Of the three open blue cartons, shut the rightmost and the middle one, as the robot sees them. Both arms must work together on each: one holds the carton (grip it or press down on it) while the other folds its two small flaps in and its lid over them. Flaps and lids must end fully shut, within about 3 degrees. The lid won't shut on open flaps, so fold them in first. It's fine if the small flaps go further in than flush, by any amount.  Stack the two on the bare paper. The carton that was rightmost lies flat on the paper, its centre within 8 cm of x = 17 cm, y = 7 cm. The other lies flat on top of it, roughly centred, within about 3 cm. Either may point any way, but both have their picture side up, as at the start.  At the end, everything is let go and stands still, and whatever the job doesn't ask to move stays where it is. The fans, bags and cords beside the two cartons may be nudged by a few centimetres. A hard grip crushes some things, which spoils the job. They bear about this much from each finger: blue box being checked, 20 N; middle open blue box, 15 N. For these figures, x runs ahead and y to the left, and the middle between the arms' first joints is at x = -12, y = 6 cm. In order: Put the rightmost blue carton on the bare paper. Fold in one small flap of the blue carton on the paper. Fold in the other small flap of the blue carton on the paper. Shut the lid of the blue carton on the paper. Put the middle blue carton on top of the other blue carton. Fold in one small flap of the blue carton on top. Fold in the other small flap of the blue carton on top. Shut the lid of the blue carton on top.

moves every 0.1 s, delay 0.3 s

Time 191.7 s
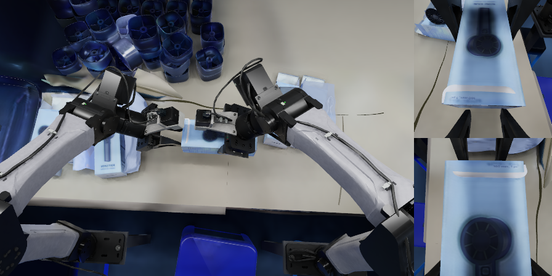C572 R504671305450587504505498600070 L481671306580559496496498400045

R504505504501513497500 L460507486488482504509
R505506504501520497500 L462508484486478505500
R505505507502525496500 L464507486485474505500
R505504511503529496500 L465510489484472506500
R505505514503531496500 L465513492484470507500
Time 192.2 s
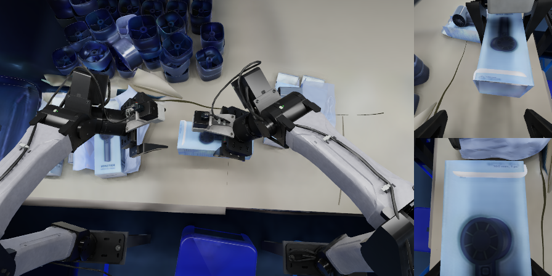C572 R501671303447585503507501600070 L471665309582557511511504401091

R507505516503533496500 L464513495485468507500
R508505517503533496500 L463513496485468507500
R508505518504534496500 L462513497485467507500
R508504518504534496500 L461514497484467507500
R508505517505535496500 L460518494483467507500
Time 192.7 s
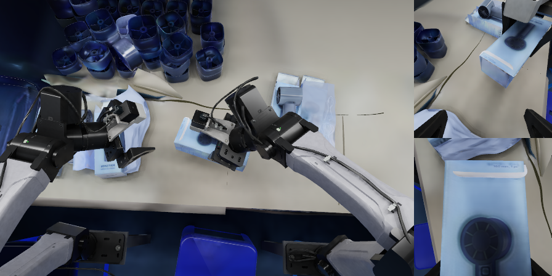C572 R500673302451586515534503594070 L461661306574559531540499408091

R509506518505535496500 L459520492483466507500
R510508518505535496500 L460525492483466507500
R511509519506535497500 L460528492483466507500
R511512519506535496500 L462534492483466507500
R512516518505536496500 L463538492484465507500
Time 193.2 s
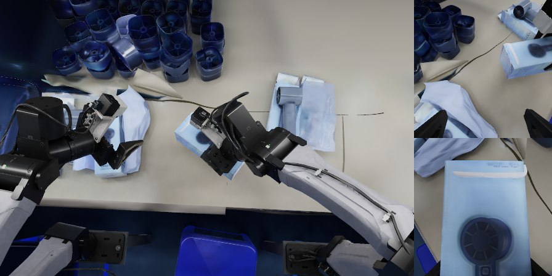C572 R499675302460587528562503578070 L452657307559563551568495427091

R512519518505536495500 L465542492485466508500
R513525518505536494500 L464543493486465508500
R513527517504536494500 L463543495487465508500
R514525517505535494500 L463540497489464508500
R514522517506535494500 L463537498491464509500
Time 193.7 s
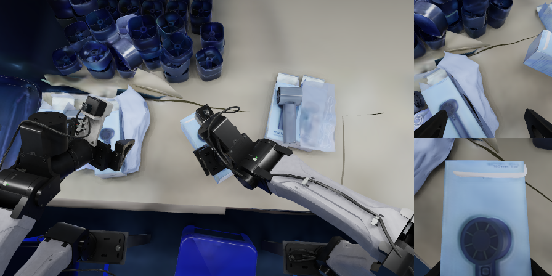C572 R499678303471587540585503553070 L443664306538570560589491455091

R512518518507533494500 L465533499493466509500
R511510518507527495500 L468528499494472509500
R511507518508525495500 L469526499494475509500
R512507517507522494500 L471524498494478508500
R513510515507520492500 L473523497494480508500
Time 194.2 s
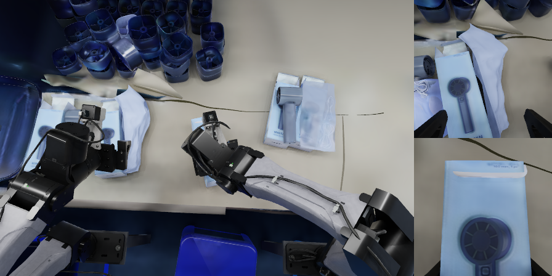C572 R499689303488589544597502522070 L437674304514577562599491488091

R514509513506516491500 L477520495495484508500
R516508512506512491500 L480517495495489508500
R515507512506509491500 L482514495495492508500
R514509512506508491500 L482514495495493509500
R514511512506507491500 L483514494495494509500
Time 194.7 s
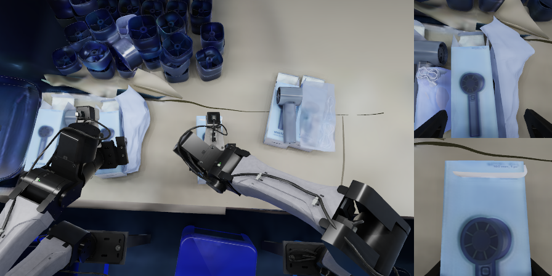C572 R499692304495588546600504504070 L433679305502579561599492506091

R514511512506506491500 L483513494495494509500
R513508512507505491500 L485511494495495507500
R513506512507505491500 L489508495496497505500
R513506511507505491500 L492506495497498504500
R514506511506505491500 L495505495497499503500
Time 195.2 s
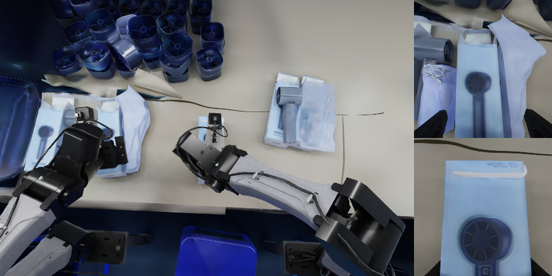C572 R499694304497589546600504501070 L431680305498579561599495510091

R514506511506505491500 L497503496
R514506511506504491500 L498502497
R513504511506504492500
R510500509505503494500
R508498508504503496500
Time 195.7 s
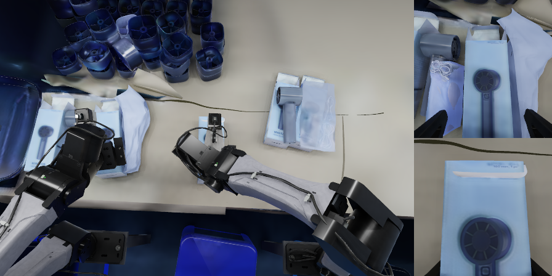C572 R499695305498588547600502500070 L429682304492581558599500513091

R506497506503502497500 L502499501
R504497504502501498500 L501499501
R502497502
R501498501
L502499501
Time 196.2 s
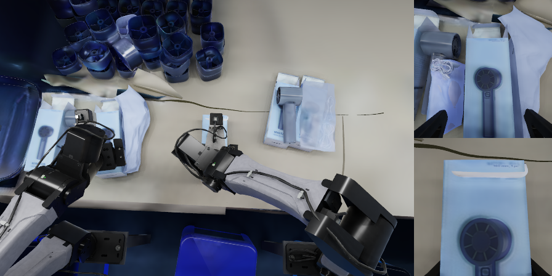C572 R502696306504586550600496497070 L428682304492581558599501513091

L502499501
hold
hold
hold
hold
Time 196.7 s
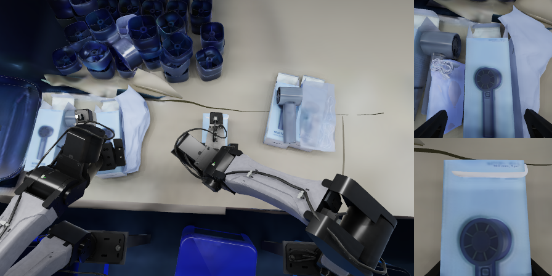C572 R502695307505586551600496497070 L428682304492581558599501513091

R500500499500500500522 L501502501501500499494
R500501499500500500522 L501505501501500499494
R500500499500500500513 L501508501
L502510501
L502508502
R501497500 L502506503
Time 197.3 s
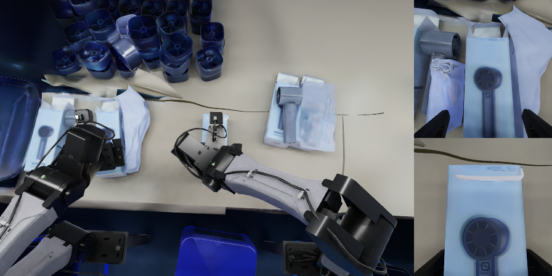C572 R502695307505586552600496497091 L428683304492581558599501513086

R501495500 L503506503
R501492500 L503507503
R500489500 L503508503
R499487500 L503507503
R500485500 L503507503
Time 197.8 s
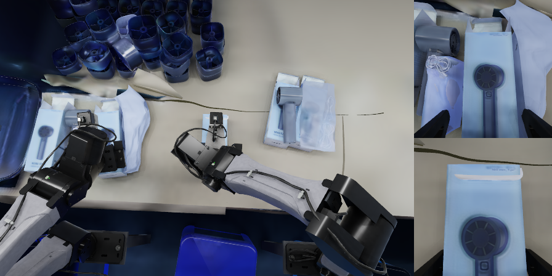C572 R502695307505586551600496497091 L428686303491582557599501513085

R500484500 L503507503502501499500
R500482500 L503507503
R500481499 L503506503
R500479500 L504506503
R500478500501500503500 L504505502
